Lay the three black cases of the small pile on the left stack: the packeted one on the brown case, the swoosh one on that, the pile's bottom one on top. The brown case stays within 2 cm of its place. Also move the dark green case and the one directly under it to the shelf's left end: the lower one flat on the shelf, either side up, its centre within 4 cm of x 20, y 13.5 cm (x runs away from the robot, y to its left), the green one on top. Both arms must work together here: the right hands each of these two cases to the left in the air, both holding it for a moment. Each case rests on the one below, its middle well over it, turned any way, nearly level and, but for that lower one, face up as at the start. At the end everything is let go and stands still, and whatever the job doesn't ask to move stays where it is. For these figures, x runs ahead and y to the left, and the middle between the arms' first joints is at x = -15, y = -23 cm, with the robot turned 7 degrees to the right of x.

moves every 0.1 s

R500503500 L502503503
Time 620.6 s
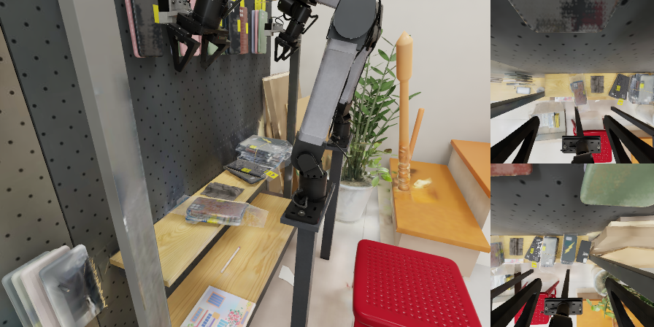C523 R536512539459589522543498590092 L470512407458589520544500590092

R499507500 L504507506500501501500
R499514500501501502500 L509517514501501502500
R497518500502501504500 L514521522502502505500
R498509500503501505500 L510510517503501507500
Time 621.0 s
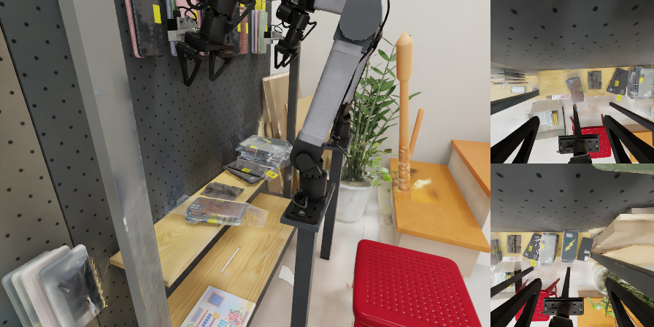C523 R536519538462590519543499590092 L475521412463590522548498588092

R496506501504501507500 L507508517503499509500
R494508502505502508500 L505510519504498510500
R494517500504502508500 L510521524503500508500
R494510501504502507500 L505512517504498508500
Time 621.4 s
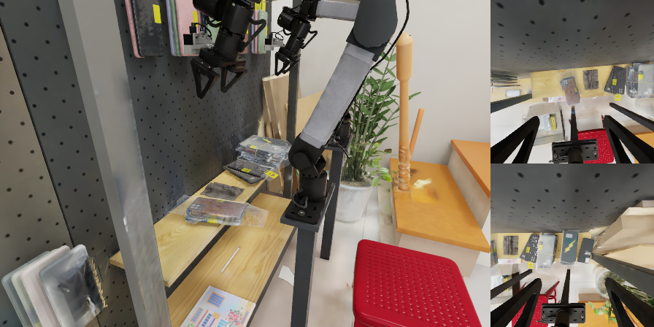C523 R536526538460589521544499590092 L480528418462589524551499586092

R492509502505502508500 L502510518504497509500
R490512502505502509500 L503512521505497510500
R491520500505502509500 L509518526505499509500
R492512501504502509500 L505511519505498508500
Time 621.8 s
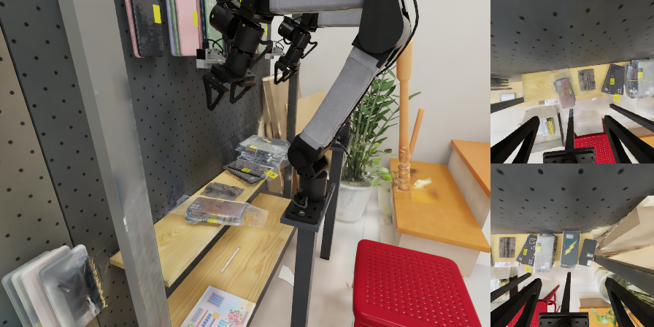C523 R536534537457588522545499590092 L485537425460588526554499584092

R490511503505502510500 L502509519505497509500
R489512504505502510500 L503511522506497510500
R490519502505502510500 L508519526506498510500
R490511502504502509500 L503512519506497508500
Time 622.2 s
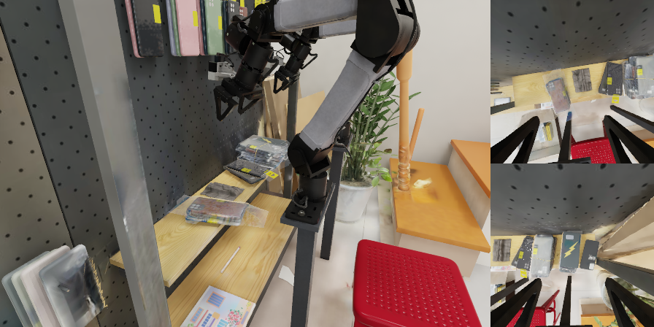C523 R535543537455586524546500589092 L490545432458586528557501582092

R489510503505502510500 L501509520507496509500
R488511504506502510500 L501509524507497510500
R489518502505502510500 L507517528507498509500
R490511503505502509500 L503511521506497508500
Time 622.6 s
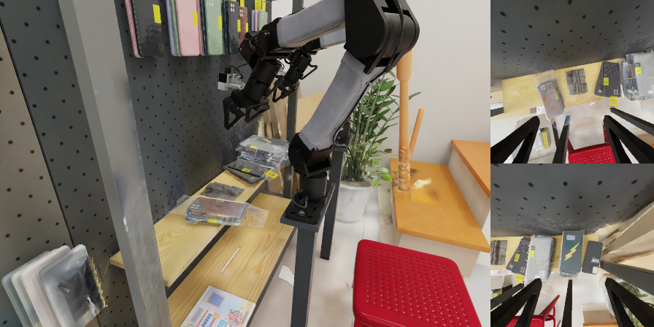C523 R535552536452584525546500589092 L494553438456584531559501581092

R489509505506503509500 L501511522507496508500
R488510505506503510500 L502515525507497508500
R489517504506503510500 L507523529506498507500
R491511505505503509500 L504516523506497506500
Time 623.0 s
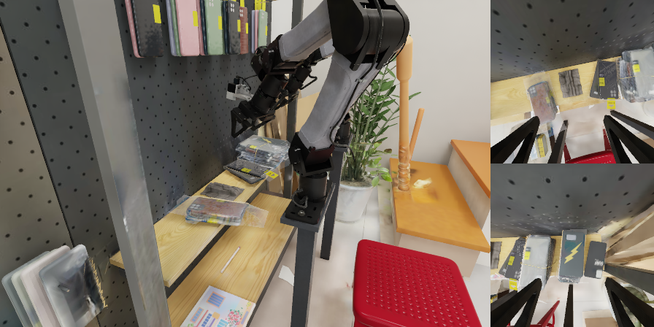C523 R534561535450582526547500588092 L499561444454582533561502579092

R489509506506503510500 L502513525507497507500
R487508507507503511500 L503513527508497507500
R488516505507503510500 L508521531507498507500
R489509505506503509500 L505515524507497506500
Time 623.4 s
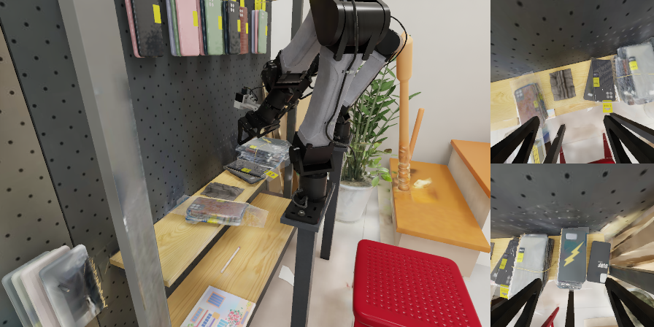C523 R533569535447580529548500588092 L503569451452580535563503578092

R487508507506503510500 L504514525508497507500
R487511508506503510500 L504514528509497507500
R488520506505503509500 L509521531508499507500
R489514505505503508500 L505515524507498506500
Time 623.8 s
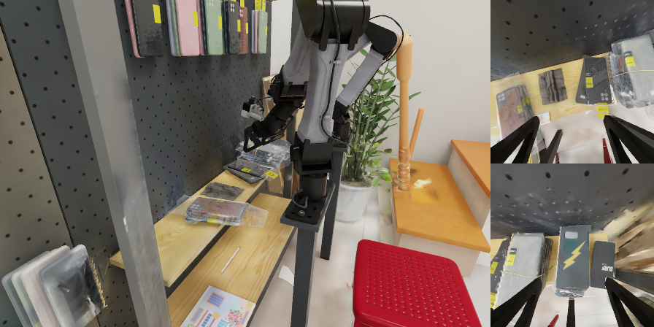C523 R533577534445578531549500587092 L507578458451578538564503577092

R487508507505503509500 L504513525509497506500
R486506508506503510500 L504514529509497506500
R487512507506503510500 L508522531508499506500
R489508506505503508500 L505516524507498505500
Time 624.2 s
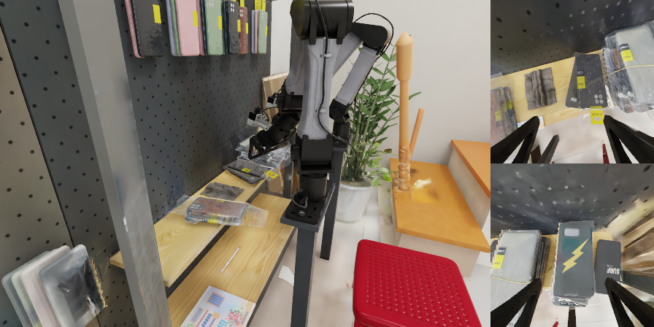C523 R532585534443576532550500587092 L511587465449576540566504575092

R488502507505503509500 L502511525508498505500
R486496509506503510500 L500509525509497505500
R489499507505503509500 L501512525507497504500
R491501505504502507500 L501508525507498504500
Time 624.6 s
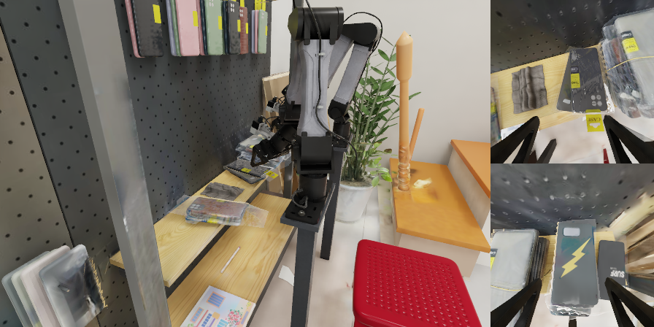C523 R531588535441573534551500586092 L513594468448575541566504575092

R491497505504502507500 L500500526509498504500
R491495505504502507500 L498498524508497504500
R492495504504502506500 L498499520507497503500
R494497504503502505500 L497499517506497503500
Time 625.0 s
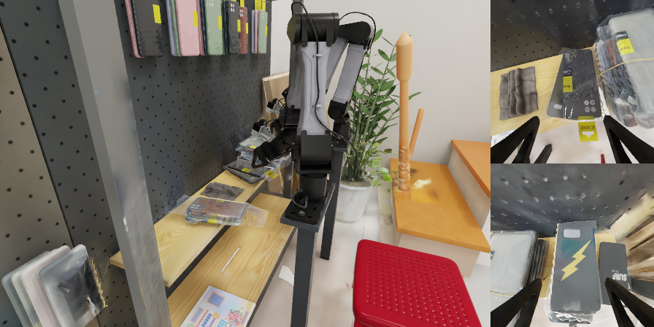C523 R530589535439571536551500586092 L513597473448574543566502575092

R494498504503502504500 L498499515505498503500
R495498504502502504500 L498500514504498503500
R495498503502502504500 L498500515504498503500
R496497503502502504500 L498499514504498503500
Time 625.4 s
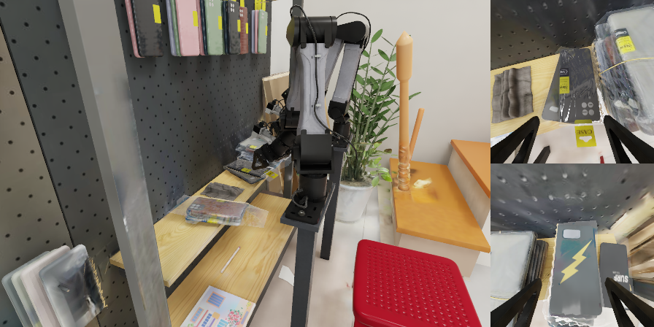C523 R530590535439570536551500586092 L513599474448574543566502575092

R496497502502502504500 L497497511504498503500
R496496502502502503500 L497495510504498503500
R497495502502502503500 L497494509504498503500
R497495502501502503500 L497494508503497503500
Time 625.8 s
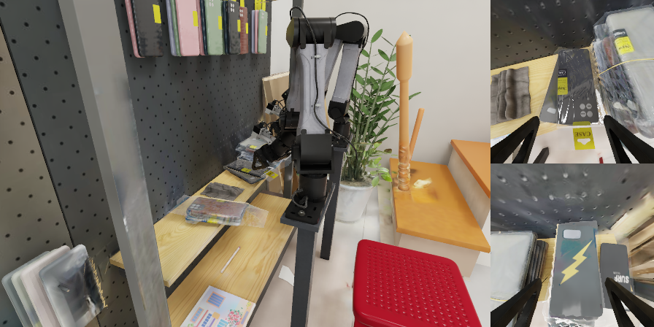C523 R529590535438570537551500586092 L513599475448573544566501575092

R497495503501502503500 L497495507503497503500
R498496502501501502500 L498496506503498502500
R498497501 L498498502
L498499501
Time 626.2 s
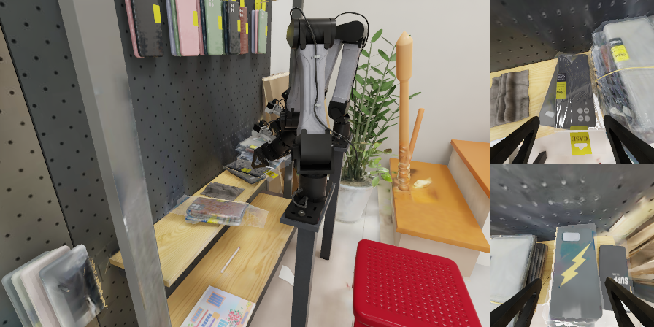C523 R529589536438568538552500585092 L513598477446571545564501577092

hold
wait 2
R501501501 L503501501
R503503502500501499500 L505502502500502500500
R504506501499501498500 L504504502
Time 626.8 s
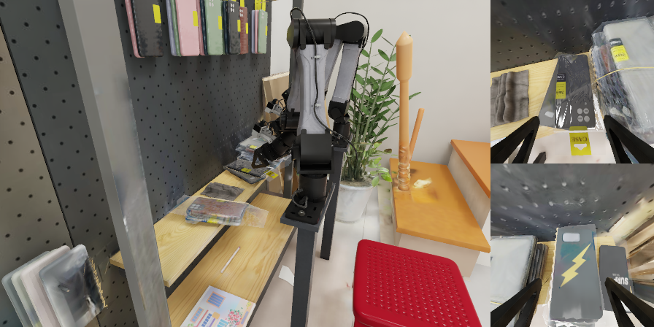C523 R529589536437568539552500585092 L513598477445570545564500577092

R506508501498501497500 L503505502
R507511500498501496500 L500508502
R507513499497501495500 L499510502
R508515498497501495500 L499512503
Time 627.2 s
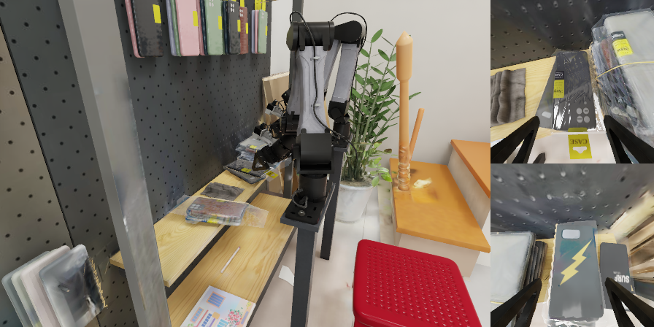C523 R530591535439570538552500585092 L514602477446571545564501576092

R508515498497501495500 L498511504
R508514498497501495500 L498510505
R507512499497501495500 L498508506
R507510499498501496500 L497507505
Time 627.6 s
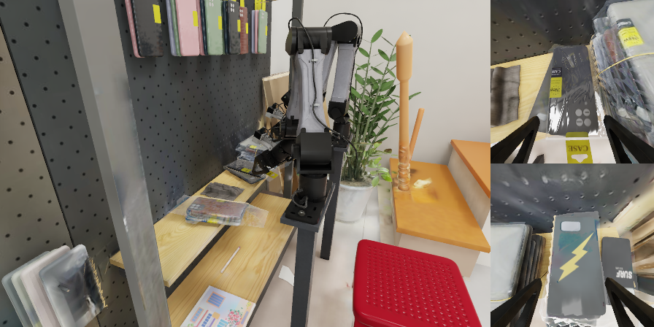C523 R531594534442573536552500585092 L514605478446570546565500576092

R507511499498501496500 L497507504
R508512499497501496500 L496507503
R508512499497501496500 L496507503
R506508499498501497500 L497505502
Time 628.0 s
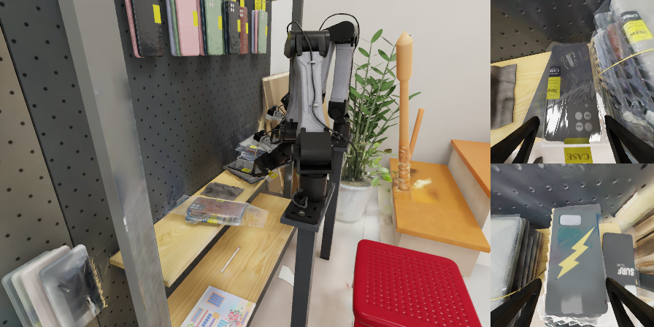C523 R532596534444575535552499585092 L513608479445570546564500576092

R504506499498501497500 L498503502
R504505500 L498501502
R504505500 L498501501
R504505501 L498501500
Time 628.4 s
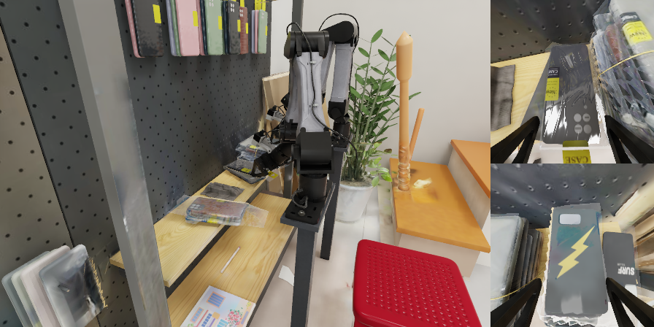C523 R532597534444575535553500585092 L513608479445570547565500576092

R504505500 L498502500
R504505500 L499502499
R503504500 L501502500
R503503500 L502502500
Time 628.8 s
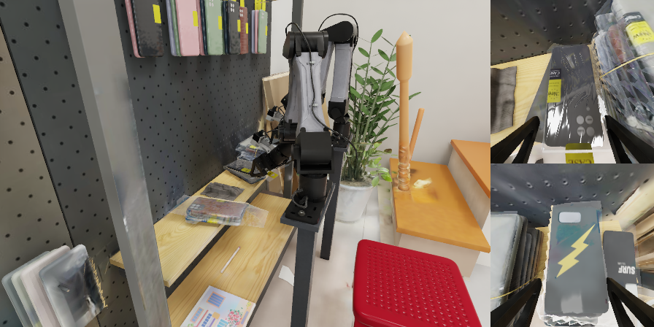C523 R533597534445576535553500585092 L512608479445570546565501576092

R502502500 L502502500
L502501500
hold
R499499502
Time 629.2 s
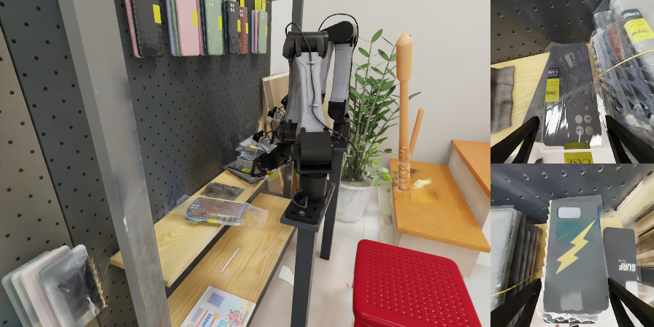C523 R534598533446577534553500585092 L512608479446570546566500575092

R498499502
R498498502
R497498501
R498498501
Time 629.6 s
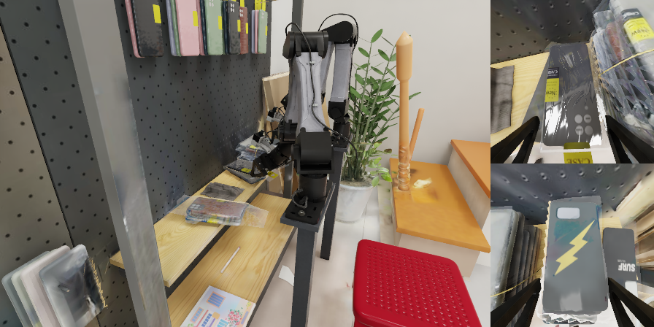C523 R533598534446577534553500585092 L512608479446570546566500575092

hold
hold
hold
R499500500500499501492 L500500500500499500492
R499499500500499501492 L500500500500499500492
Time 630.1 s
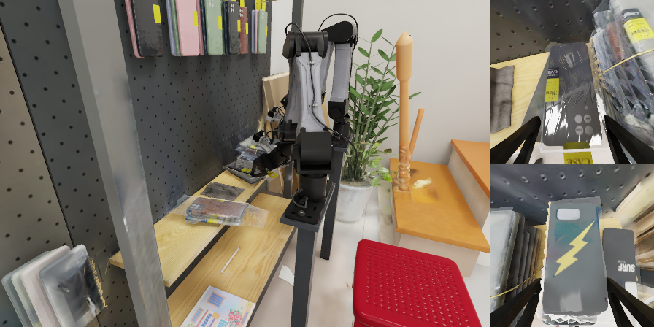C523 R533598534446577534554500584087 L512608479446570546566500575087

R499500500500499501484 L500500499499499500484
R499499499500499501484 L500500500499500500484
R499500499500499501484 L500500500499500500484
R499500499501499501492 L500500500499500500484
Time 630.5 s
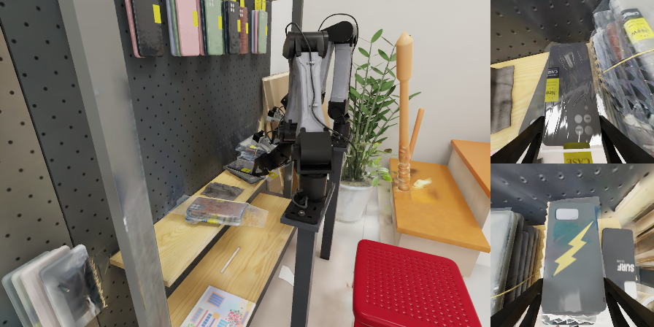C523 R533598534446577535554500584082 L512608479446570546566500575074

R499500499501499501492 L500500499499500500492
R499499499501499500492 L500500499499500500492
L500500499500500500492
hold
R499497499501499501490 L500496502501500500490
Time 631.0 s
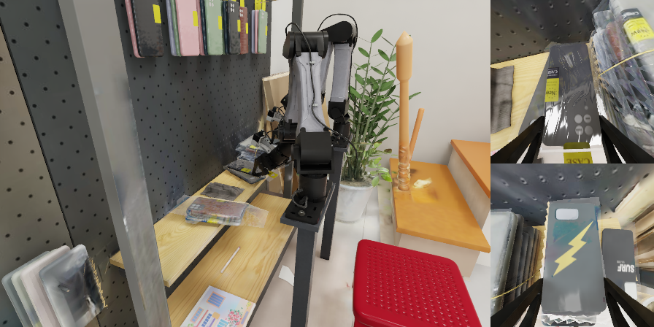C523 R533598534446577535554500584082 L512608479446570546566501575074

R497495501501499502490 L500491504503500500490
R501489499 L498484498501499500490
R505483496500499500490 L497476492
R507476495 L492473478500495500490
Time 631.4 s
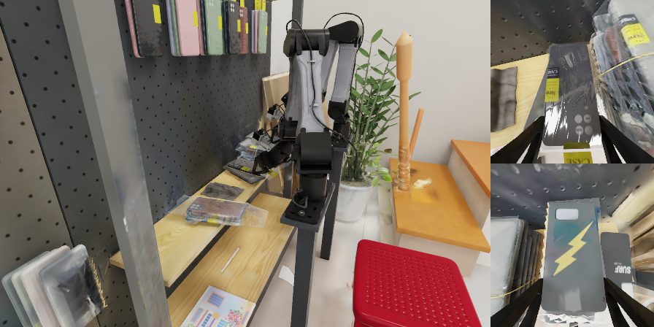C523 R533594534444575536554500584082 L512605479446571546565501576074

R510476493 L487476466501490500490
R510485493498500496490 L486486463499489500490
R507491489497500495490 L484490458499487501490
R504495486496501495490 L481489456500485502490
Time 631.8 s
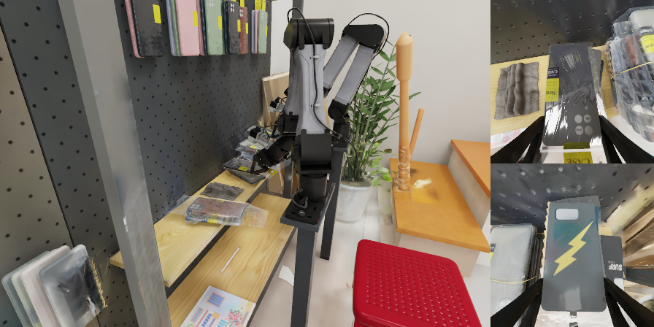C523 R534588532443574535553500585082 L510601469444573540559500581074

R499492484497501497490 L478486452501483503490
R498491491498503499490 L481487465502486503490
R495492488499505500490 L481489465503485503490
R492494483499506501490 L480491462503484503490
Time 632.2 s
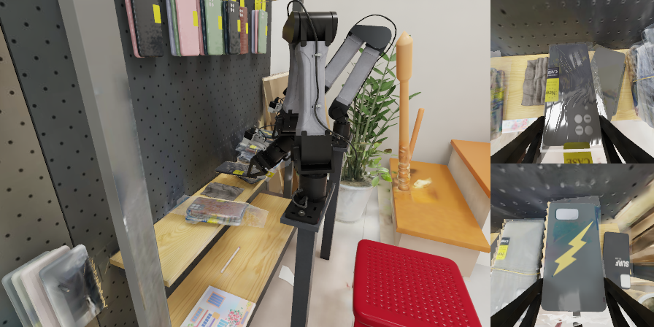C523 R533587526444576532550501586082 L505599458440573533548499588074

R488493476500506502490 L476491453503482503490
R491492487500508502490 L481491464503486504490
R491492488500510503490 L480491465504486504490
R489494484500511503490 L479492464505485505490
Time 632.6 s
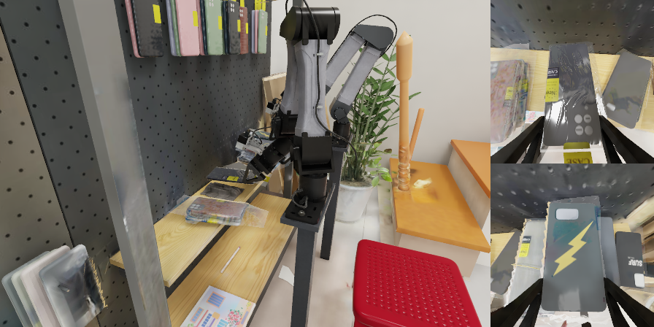C523 R530587518442575531550503586082 L501599447436573525535499594074

R486495475500509503490 L475492456506482505490
R489494485500509502490 L480491470506487505490
R489492490501512504490 L480490474509487506490
R488492488501512504490 L477489474510487507490
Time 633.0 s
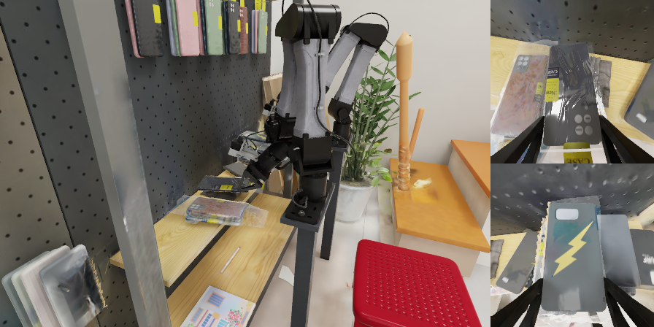C523 R526587510441575532552505585082 L495600435433573516522498598074

R488494480501509503490 L474490467511484508490
R489494482501509503490 L477493468508485507490
R492495488502510503490 L482494475507489507490
R495497492503510502490 L485495480505491506490
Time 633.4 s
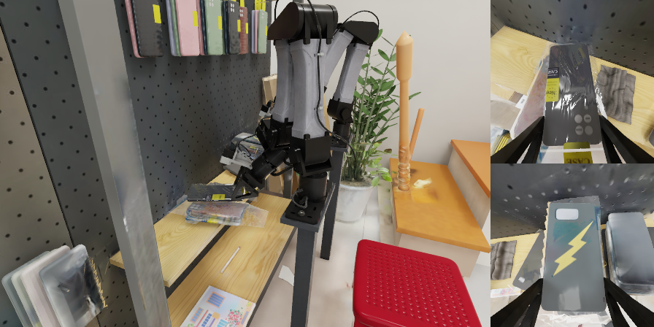C523 R522587501440574532553507584082 L490600424430571509506493600074

R498497498503509501490 L489496485503494505490
R501500502504508499490 L494500488500497504490
R503502504504507497490 L498503490498500503490
R504505504505505496490 L501505488496500502490
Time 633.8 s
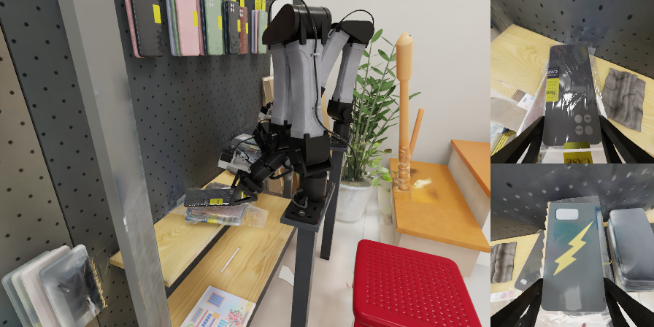C523 R521588500442574534556507582082 L489602420430571506502494600074

R504504504505504496490 L500503489496500502490
R504503505505504496490 L499501491497500502490
R504502505505504497490 L500502490497500502490
R505503505505504496490 L500503489496500501490
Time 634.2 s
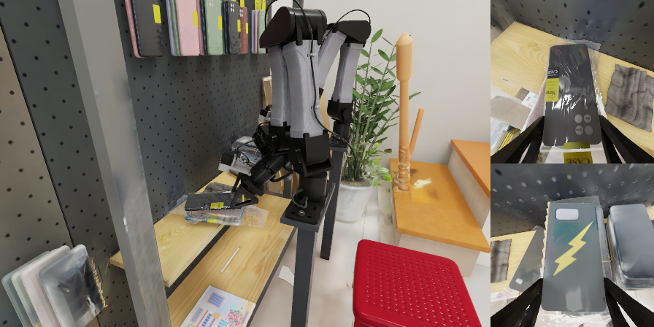C523 R522590500444575535557504582082 L489604419431572504502497600074

R506504506505503496490 L501504489495500501490
R505503506505503496490 L501502491496500502490
R505501506505503497490 L501501492497500501490
R504500505504503497490 L501500493
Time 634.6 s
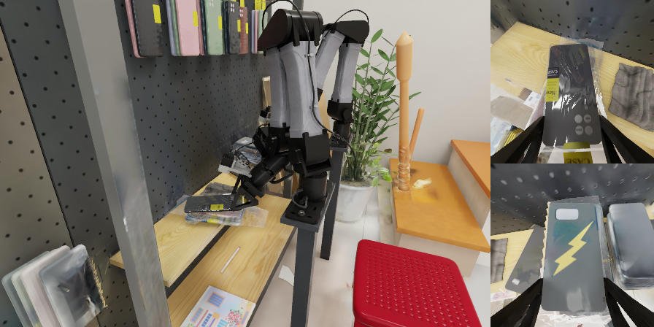C523 R522591500445575536558503582082 L489604418430572502502499600074

R505500505504503498490 L501500493
R505500505504503498490 L501500494
R505500505504503498490 L501500494
R504500504504502497490 L501500494
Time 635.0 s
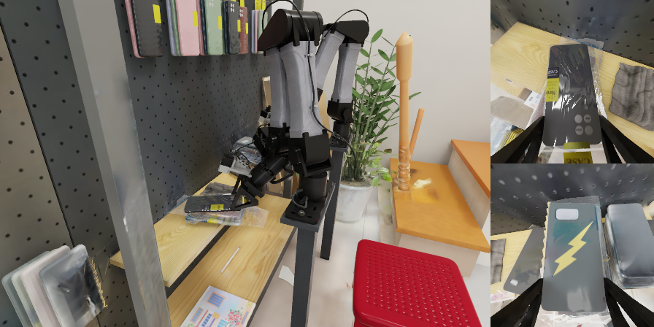C523 R523591500446575538558501581082 L489604418430572502502499600074

R503500504503502498490 L501500494
R502500503 L501500496
R502500502
hold
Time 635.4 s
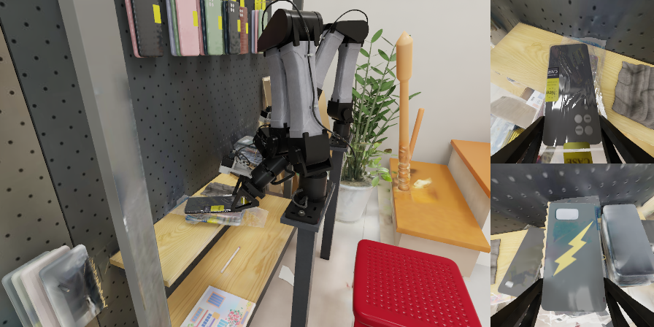C523 R523591501448575541560498580082 L490604416430572501502500600074

hold
hold
hold
R499500499499499500514 L500500500500500501520
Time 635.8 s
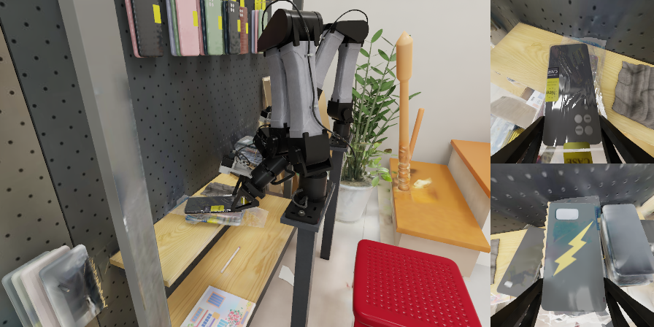C523 R524591501448575541560498580083 L490604416430572501502500600076

R499500499499499500511 L500500500500500501520
R499500499499499500509 L499499500500500501514
L498498502
L498498502
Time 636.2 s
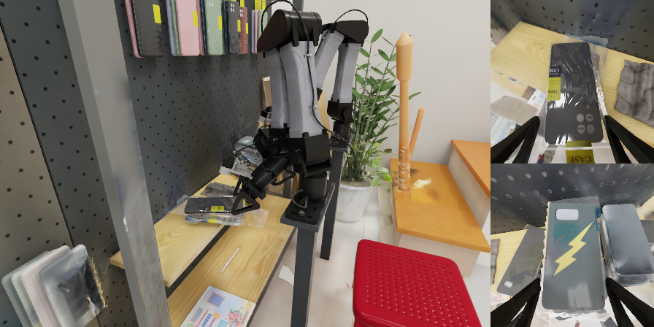C523 R524591501448575541560498580091 L490605416430572501502501600092

L498498503
L498498502
L499499501
R498498498499499501500 L500490502500502500500
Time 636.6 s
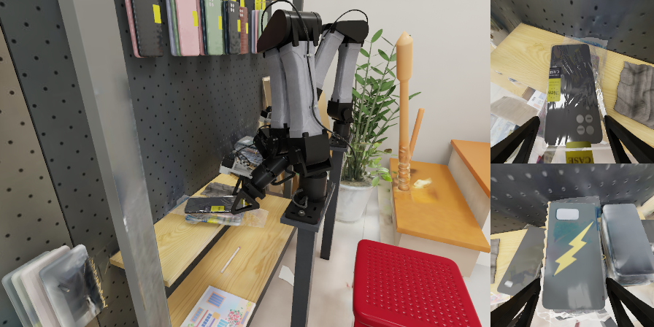C523 R524591501448575540560498580091 L490604416430571501502501600092

R497496498499499502500 L501482504501503500500
R498489499 L504479512500508500500
R499482499500500501500 L510485516497512499500
R501479504 L517498523492516497500
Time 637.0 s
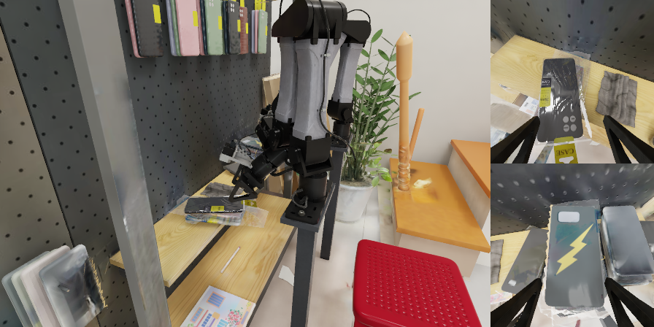C523 R523588501447575540559500581091 L490597421427568510509495599092

R503481509 L517502533493518498500
R506487511501500499500 L512502534496516499500
R508494519502499499500 L511503535497516499500
R509498525503498500500 L511503539498517500500
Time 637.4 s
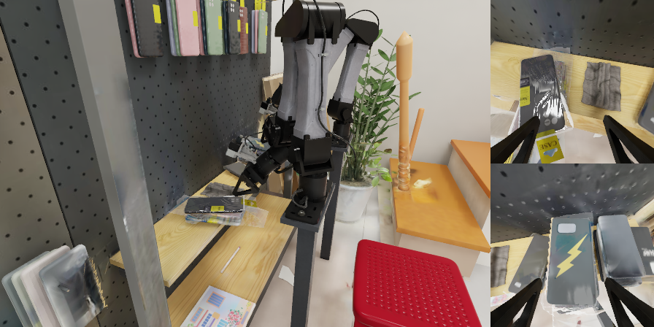C523 R523583504446574540560500580091 L494598430430569518525500597092

R511501527503497500500 L510500544501517500500
R510502529502496502500 L511499551503519500500
R505499532502494504500 L513500553504520499500
R502498529502494506500 L514501549503519498500
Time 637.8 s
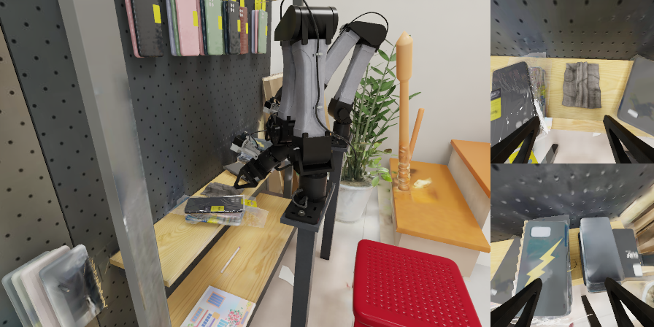C523 R528585516448574543561497579091 L496598442432568528539502592092

R500496528502493507500 L515502552504521498500
R499495528502491508500 L515502554504522498500
R498494526502492508500 L515503550504521498500
R496495522503491508500 L517503553504522498500
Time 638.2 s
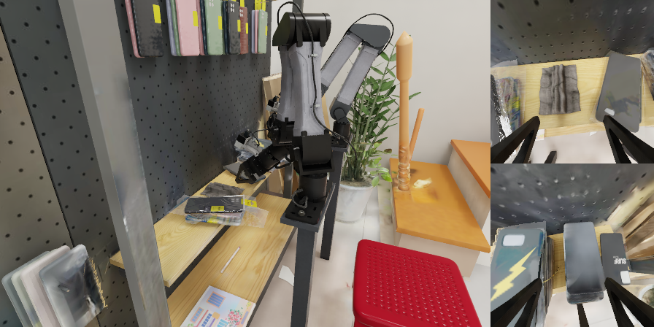C523 R531585527446572543561498579091 L498600453437567539553501585092

R493496517503490508500 L518503554505522498500
R494497516503492508500 L518503552505521498500
R494503511502493506500 L517502547505520498500
R493506505502493506500 L516501541505518498500
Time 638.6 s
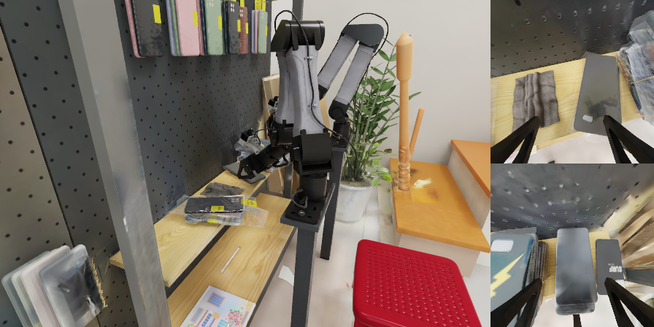C523 R531587533443571542558498581091 L501602464443566548565501576092

R493507503502494506500 L515501537504517498500
R493504503502495506500 L515501533504515498500
R492499504502496507500 L514500529504513498500
R492498504502497507500 L513500526504512497500
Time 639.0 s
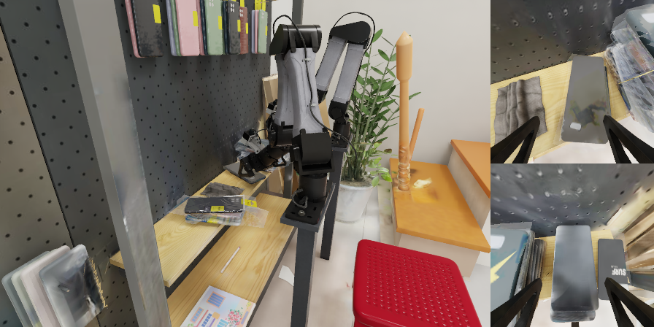C523 R531590534442571540556498583091 L502603470447566554572501570092

R494500502502498507500 L512500524504511497500
R496503501502498506500 L512500524504511497500
R496503501501498505500 L511500524503510497500
R495501502502499505500 L511500523503510497500
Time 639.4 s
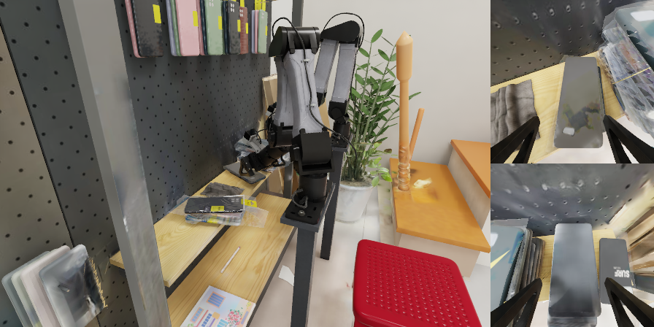C523 R531593535442571540555499583091 L503603474450566557575500566092

R495498502502499506500 L510499521503509497500
R495496501502499506500 L510500515503508497500
R496494500502499506500 L509500513503507497500
R498495500501499505500 L509500512503506497500
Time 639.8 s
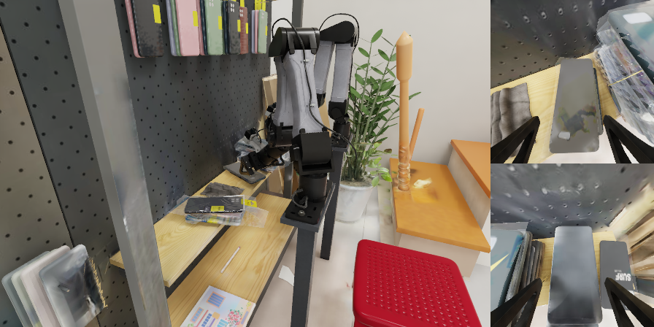C523 R529593535440569541555499583091 L504604475452566558576500564092

R500496499501499504500 L508500512503506497500
R500498498500499503500 L508499512503506498500
R500498498 L507499511503505498500
R498497500 L505498509502503499500
